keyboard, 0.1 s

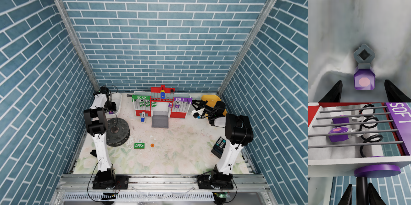R 297 731 617, -77 4 63, 0 -100 6, 25. L -351 858 627, -4 98 18, 98 1 20, 68. Camera 893, 1 77 64, 100 -1 0

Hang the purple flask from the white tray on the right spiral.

R> x1 L> f3 s1
